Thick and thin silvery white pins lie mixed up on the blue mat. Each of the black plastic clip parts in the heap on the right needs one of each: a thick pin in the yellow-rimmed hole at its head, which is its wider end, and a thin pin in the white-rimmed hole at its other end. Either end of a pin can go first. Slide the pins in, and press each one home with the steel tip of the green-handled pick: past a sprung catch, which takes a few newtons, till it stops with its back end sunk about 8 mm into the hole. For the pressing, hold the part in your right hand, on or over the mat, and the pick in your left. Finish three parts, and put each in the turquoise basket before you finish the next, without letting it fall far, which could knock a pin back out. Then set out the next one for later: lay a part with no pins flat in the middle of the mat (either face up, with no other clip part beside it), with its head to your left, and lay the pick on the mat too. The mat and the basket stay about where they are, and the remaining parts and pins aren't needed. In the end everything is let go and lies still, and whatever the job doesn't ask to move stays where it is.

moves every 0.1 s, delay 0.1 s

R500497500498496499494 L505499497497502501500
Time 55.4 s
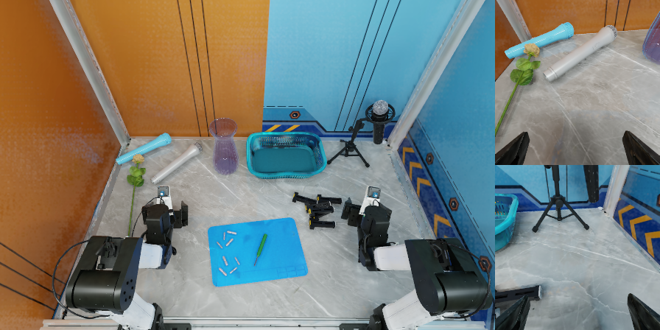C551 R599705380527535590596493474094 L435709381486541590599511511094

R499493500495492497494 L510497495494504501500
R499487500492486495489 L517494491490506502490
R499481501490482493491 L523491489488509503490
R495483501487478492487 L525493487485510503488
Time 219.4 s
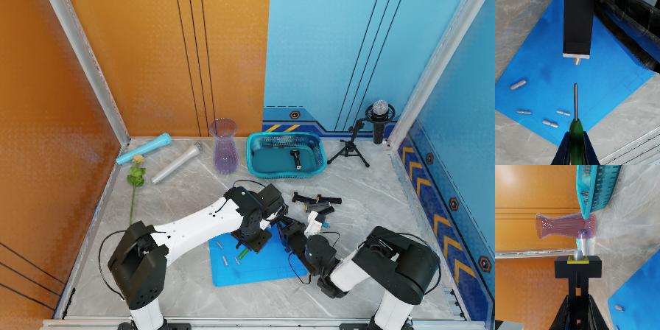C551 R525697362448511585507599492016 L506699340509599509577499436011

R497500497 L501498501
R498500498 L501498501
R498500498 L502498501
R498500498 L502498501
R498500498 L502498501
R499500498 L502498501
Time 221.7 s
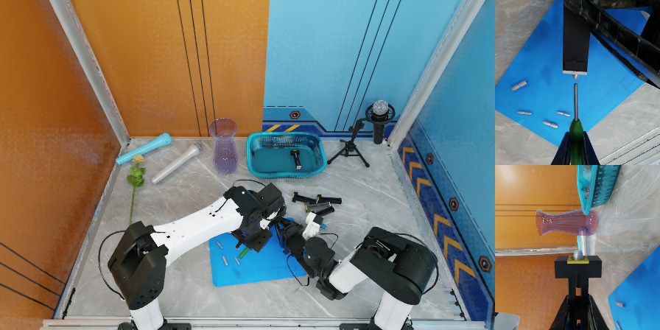C551 R523697361447510584507599492016 L506698340509599510577499436011

R500500500499499501490
R500500499498499503490
R498500498498499503490
R497500497498498503490
R495500495498498503490
R494500495498497502490
R492499493498496502490 L502499503502499499490
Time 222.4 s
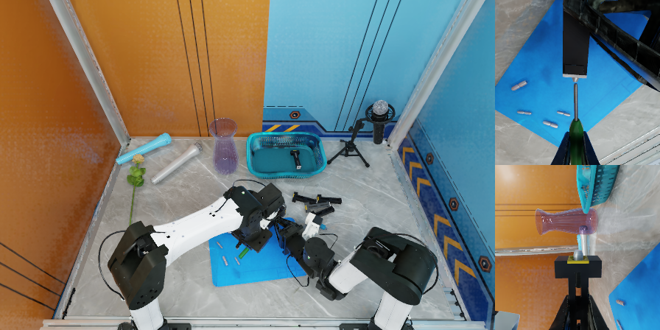C551 R523697360446510584506599492016 L506698340509599509577499436011

R491499492499495502490 L505498505503499498490
R492499493499495502490 L505498505503499497490
R489499491499494502490 L508497508504499496490
R487499489499492502490 L510496511505499495490
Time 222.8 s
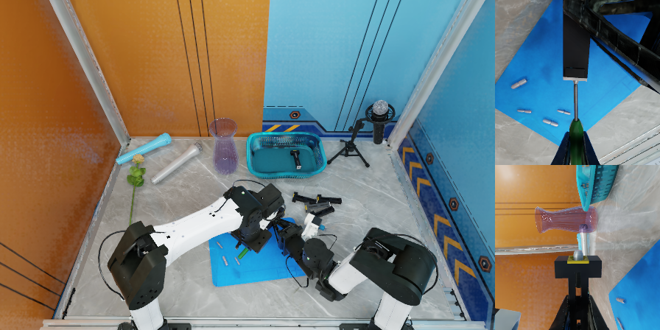C551 R522697360446510584506599492016 L506699340509599509577499436011

R485498487499491502490 L513495513506499494490
R484498486499490502490 L515494514507499493490
R484499486498490502490 L516493515507499493490
R483498485498489502490 L516493516507499493490
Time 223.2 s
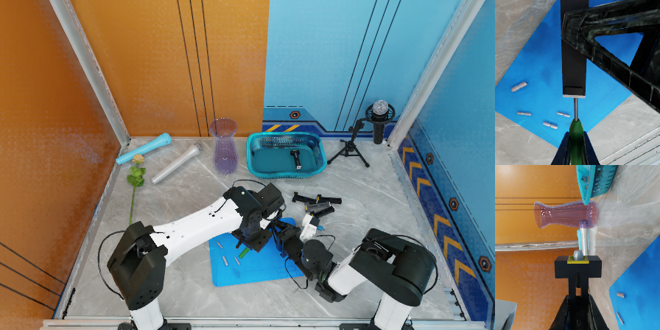C551 R520697358444510582506599492016 L507698341510599510577499436011

R481498484498488502490 L518491519508499492490
R480498482498487502490 L520490520509499491490
R479498482498487503490 L522490521510499490490
R478498481499486503490 L524488524511499489490
R476497479499485503490 L526487526512499488490
R475497478499484503490 L528486527513499487490
R475497478499484503490 L528486527513499487490
R475497478499484503490 L528486527513499487490
R476497478499484503490 L528486527513499487490
R476497478499484503490 L528486527513499487490
R475497478499484503490 L528486527513499487490
R475497478499484503490 L528486527513499487490
R476497478499484503490 L528486527513499487490
R476497478499484503490 L528486527513499487490
R484498486499489502490 L520490520509499491490
R492498493499494502490 L513493512506499494490
R503499503499499501490 L508496507503499497490
R514499512500504500490 L502499501501500499490
R521499518500507499490 L498500498499499501490
R529499523501501498490 L498501498
R532500524501493498490 L498501498
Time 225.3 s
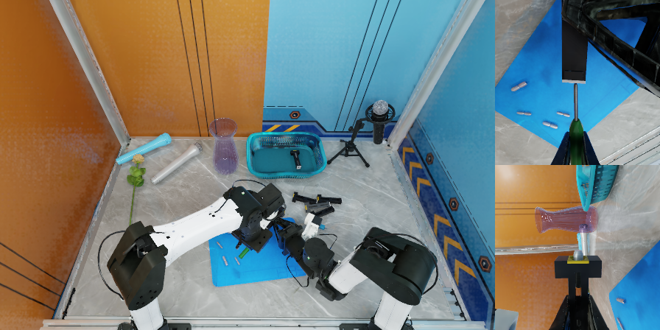C551 R524697361447510584506599492016 L507698340510599510577499436011

R531500521501483498490
R523497514501474500490
R515496507501467501490
R510496504501463501490
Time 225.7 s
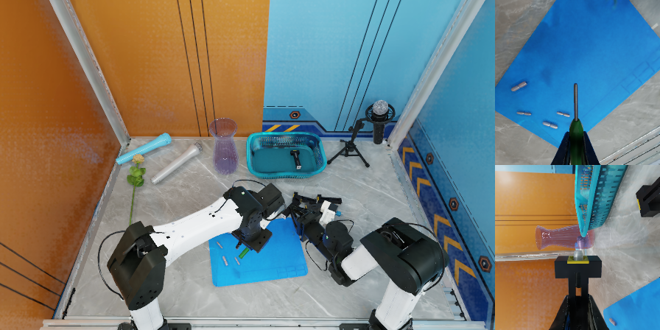C551 R538698372443511581508599492016 L507698340510599510577499436011

R499497498516467485490 L501501502499501501490
R490499491531473469490 L503501505
R486501485545479458490 L503501505
R489501488553484453490 L504502505
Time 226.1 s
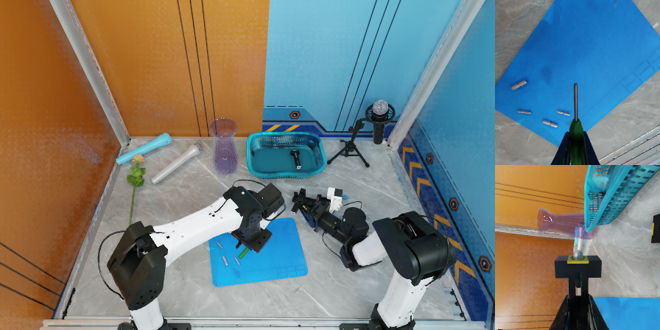C551 R542697375427510567523597511016 L507698340510599510577499436011

R494499493558487451490 L503503504
R496499495560489450490 L503503504
R497500496561489449490 L503503504
R497500497561490449490 L503503504
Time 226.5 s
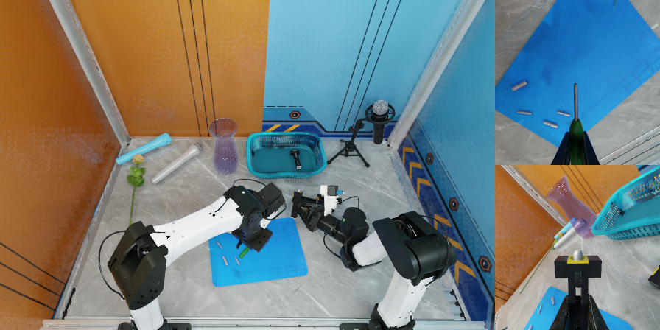C551 R540697373424511564558557559016 L507698341510599510577499436011

R497499498561490449490 L503503504
R498499498561491450490 L503502504
R498499498561490450490 L502502503
R498498498562490450490 L501501503
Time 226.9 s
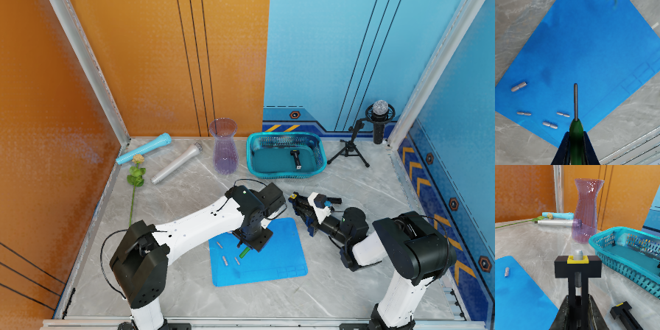C551 R540698372425511565563484576016 L507698341509599509577499436011

R498498498562490450490 L502501503
R498498498562491450490 L502501503
R498498498561491450490 L501501503
R498498499561491450490 L501501503
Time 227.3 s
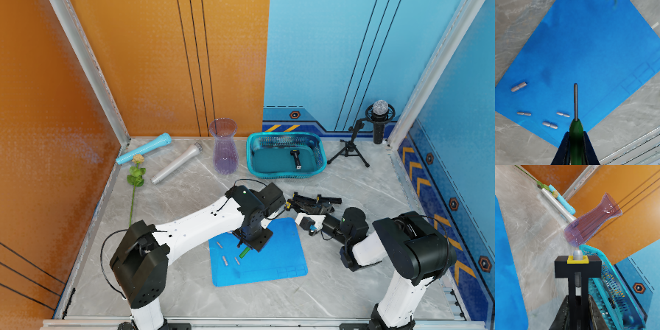C551 R540698372425510565532419550016 L507698341509599509577499436011

R488498492545489465490 L502501503
R480498487528489479490 L501501503
R475498483513488490490 L501501503
R477498485506490496490 L501501503
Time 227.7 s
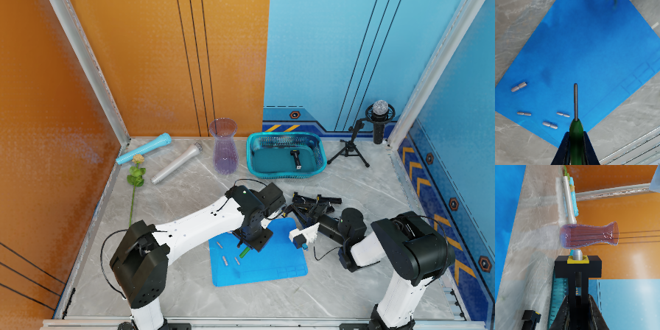C551 R537699370422510562497401512016 L507698341509599509577499436011

R486498490502493499490 L501501503
R488498491500494500490 L501501503
R490498492500495501490 L501501502
R489498491499494501490 L501501502
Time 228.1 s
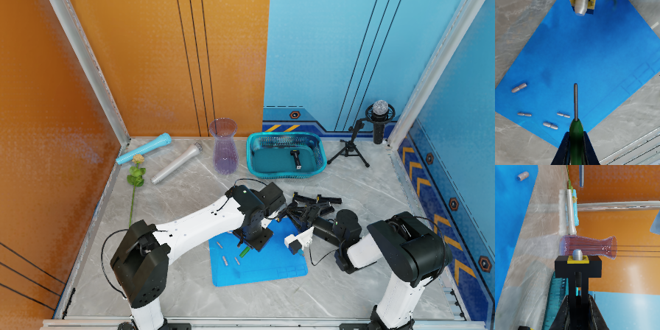C551 R532699367419510558493400507016 L507698341509599510576499435011

R489498492499495501490
R490498492499495501490
R490498492498495501490
R491498493498495501490
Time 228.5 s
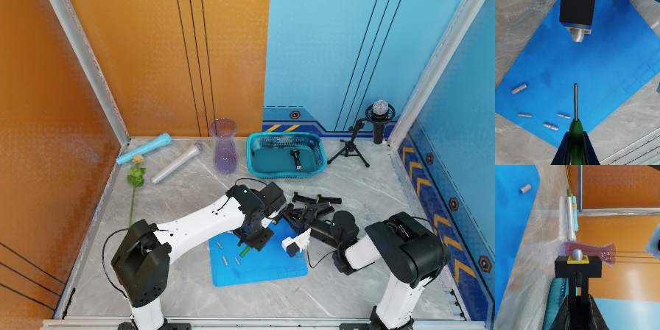C551 R529699365417509555493400506016 L507699341509599509576499435011

R494498495498496501490
R496498496498497501490
R497498497498497501490
R497498497498497501490
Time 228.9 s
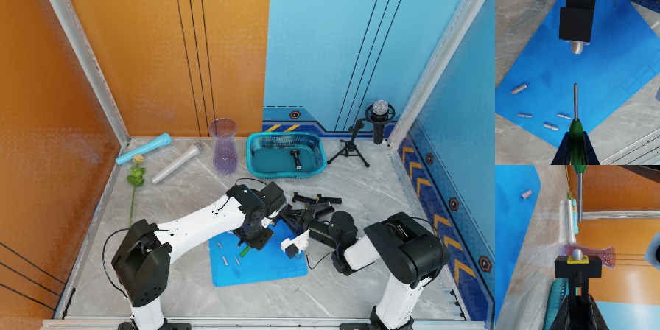C551 R528699364416509554493400506016 L507699342509599509576499435011

R497498497498497501490
R497498497498497501490
R497498497498497501490
R497498498
R498498499
R499498499
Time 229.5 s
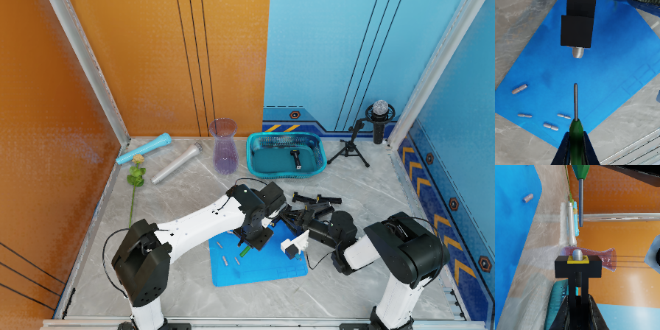C551 R527699364415510552493400507016 L507699342509599509576499435011

R499498499
R500498500
R500498500
R500498500
R500498500
R500498500
R500498500
R500498500
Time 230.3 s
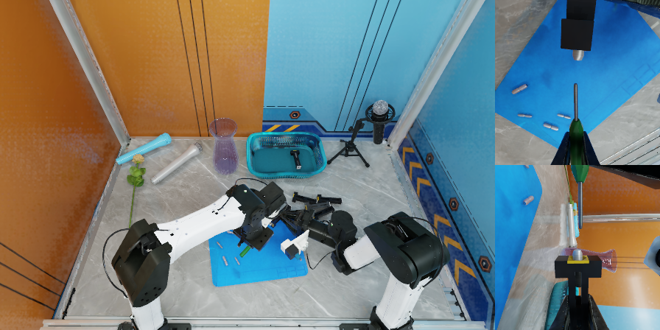C551 R527699364415510551493401507016 L507699342509599509576499435011

R500498500
R500498500
hold
hold
hold
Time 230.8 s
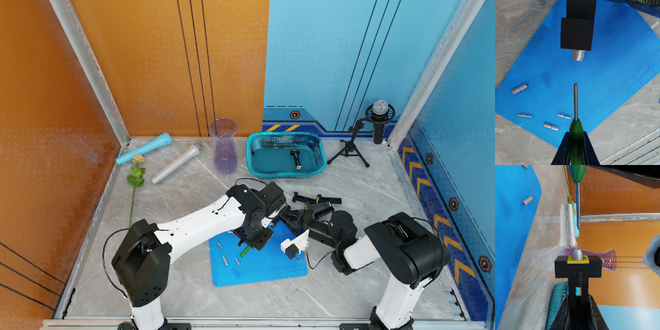C551 R527698364415510551493401508016 L507699342509599509576499435011

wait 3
R498500498 L500500500500502500490
R495500496500499500490
R496500497
R496500497500499500490
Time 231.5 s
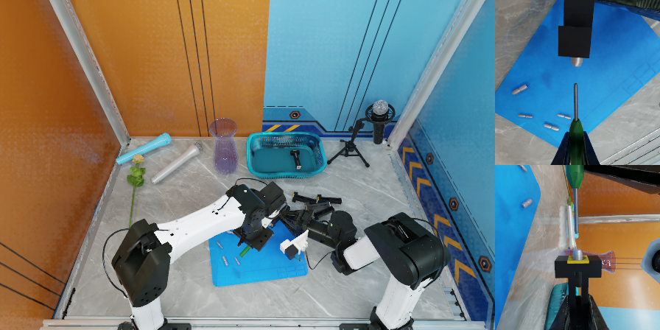C551 R526698363414509550493400507016 L507699342509599509575499434011

R496500497499499500490
R496500497
R497500498
hold
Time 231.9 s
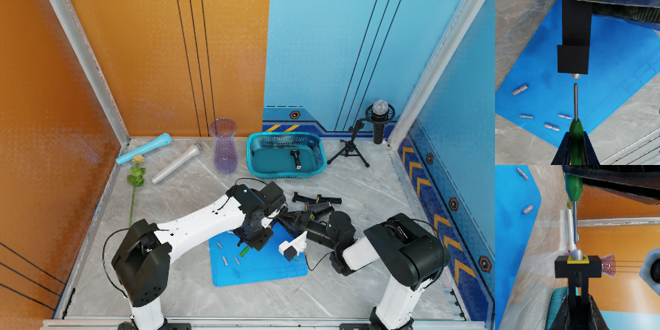C551 R525698362413509549493401508016 L507699342509599509575499434011

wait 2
R500501501502500499490
R500501501503500499490
R499501500503500499490
R498501498
R496501497502499499490
R496501497
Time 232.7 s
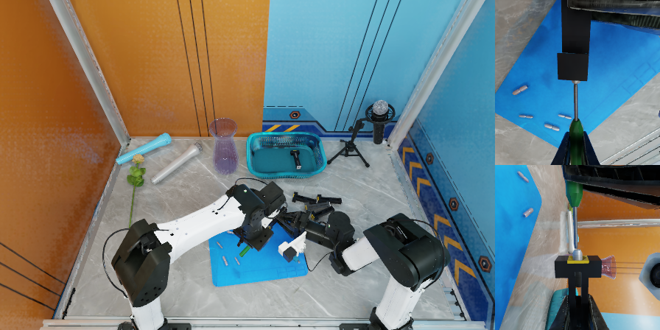C551 R524698361413510548493401508016 L507699342509599509575499434011

R495501495502497499490 L503499503502501499490
R494501493502496499490 L506498506503501497490
R495501493502496499490 L507498506503501497490
R493501490502495499490 L509497508504500496490
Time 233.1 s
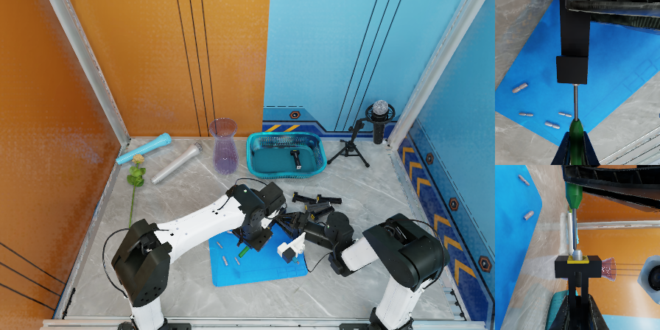C551 R523698360412510547493401507016 L507699341508599509575500434011

R491502488501493499490 L512495511505500495490
R489502485501492500490 L514494513506500493490
R490502485501492500490 L515494514507500493490
R490502484501491500490 L516493514507500492490
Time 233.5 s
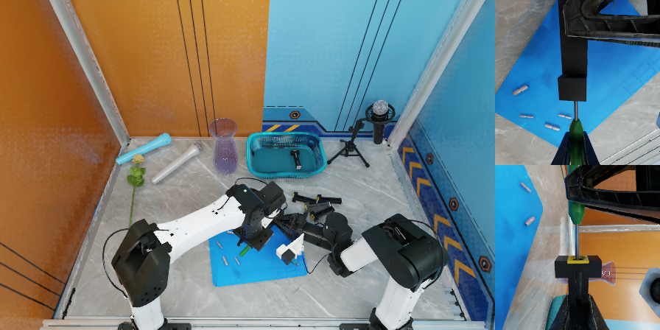C551 R522698359411510545493401507016 L507699342509599510575499433011

R489503483501491500490 L517493515508500492490
R488503480501490500490 L519491518509500491490
R488503479500489500490 L521490520510500490490
R488503478500488500490 L523489521510500489490
R487503476500487500490 L525488524511500488490
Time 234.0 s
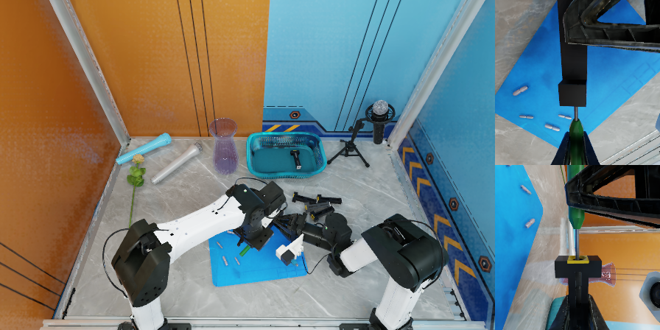C551 R521698358411510544493401507016 L507699342509599510575499433011

R486503474500486500490 L527487526512500487490
R485503472500485500490 L529486527513500486490
R485503473500485500490 L529486527513500487490
R485503473500485500490 L529486527513500487490
R485503473500485500490 L529486527513500487490
R485503473500485500490 L529486527513500487490
R485503473500485500490 L529486527513500487490
R485503473500485500490 L529486527513500486490
R485503473500485500490 L529486527513500486490
R485503473500485500490 L529486527513500487490
R492503482500490500490 L521490519509500490490
R498502492501495500490 L513494512506500494490
R507502503501500500490 L508496506503500496490
R517501514500506500490 L502499501501500499490
R523501520500509500490 L499501497499500501490
R528501524495514504490 L498501496
R529501523490516507490 L498501497
R529501523486518510490 L499501497
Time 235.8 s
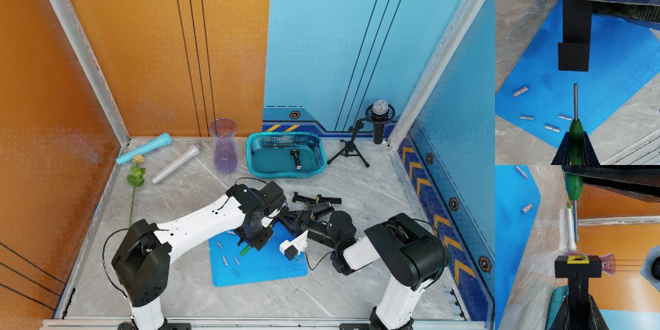C551 R526698362413509549494401508016 L508698342510599510575499433011

R530502524483520512490 L499501497
R526501526482520512490 L499501498
R523499528481521513490 L499501498
R517496531481521513490 L499501498
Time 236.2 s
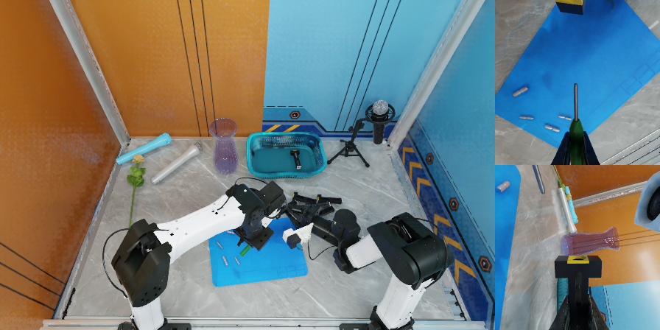C551 R532697369422509562508403524016 L508698342510599510575499433011

R514493536481522513490 L499501497
R512494537481523513490 L499501497
R511497537480523513490 L499501498
R509500534479522512490 L499501498
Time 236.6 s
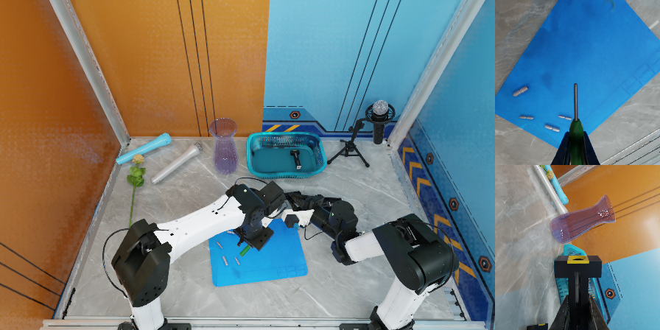C551 R535693380434511574526411536016 L508698342510599510575499433011

R509500534479522512490 L499501498
R510499534479522512490 L499501498
R510499533479522512490 L499501498
R509500533480522513490 L500501498
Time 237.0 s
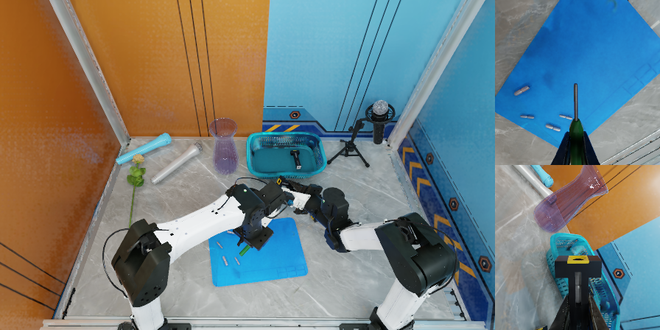C551 R536691390447519583544423546016 L507698342509599510575500434011

R510502532480522512490 L500501498
R510506532479522512490 L500501498
R510511532478521512490
R510518532477521511490
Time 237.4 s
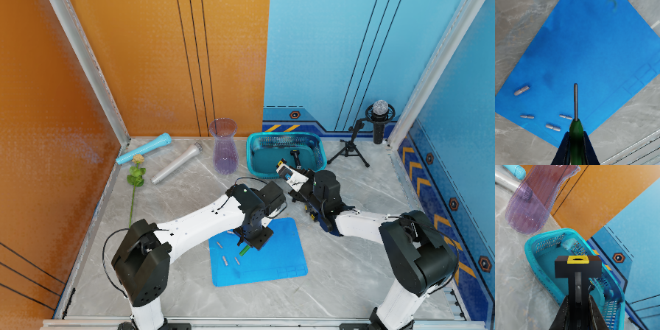C551 R536686399458524588560435547016 L507698342509599510575500434011

R510524530476521511490
R510525530476521510490
R510524529476521510490
R510524529477521510490
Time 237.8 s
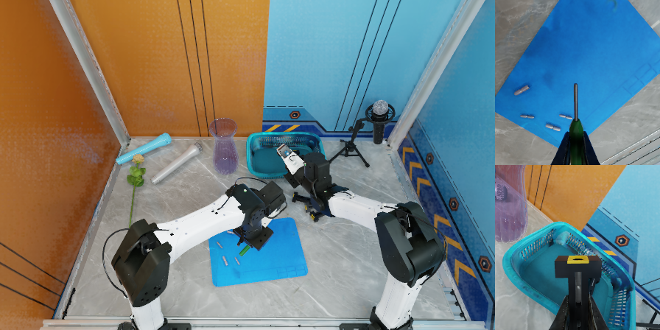C551 R536685410470536588576453545016 L507699342509599510575500434011

R511525529477521510490
R512528528477522510490
R512529527476522510490
R514529527476522510490 L505512500500502500490
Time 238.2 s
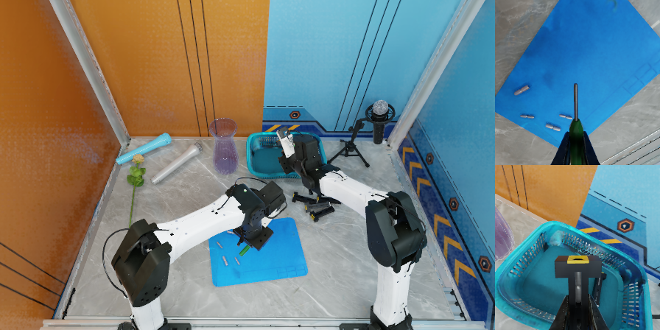C551 R535685421480550584589474537016 L507699342509599510575500434011

R516530527476522510490 L510524501
R518532522478521508490 L516536501500504500490
R519535516478519507490 L522541504501505498490
R517537510480517505490 L525538506502506497490
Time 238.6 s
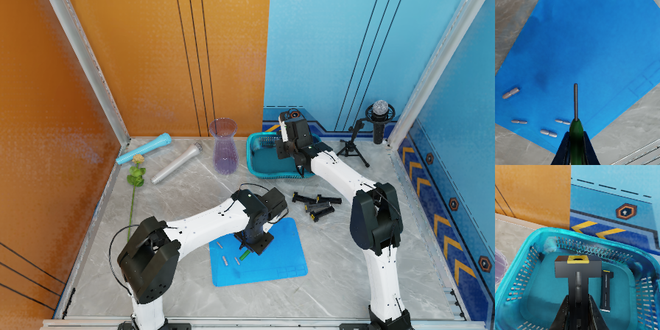C551 R534686431486561578597492523016 L508707341506600507574501433011

R516546512482513503490 L521529507503505496490
R515555515483510501490 L518523507503503495490
R514558515485507499490 L513517506503502495490
R513561511487505498490 L511516505502502496490
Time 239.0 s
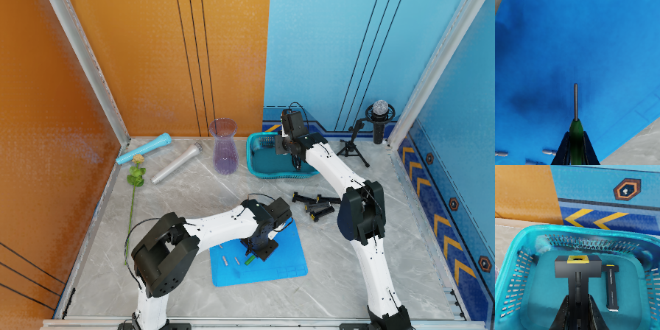C551 R535693437491570571599500513016 L512717341506600507572501430011

R512556505489503497490 L509515504502501497490
R510548504492502498490 L508514503501501497490
R508539506495501499490 L507512502501501497490
R508529506497501499490 L507508502501501497490
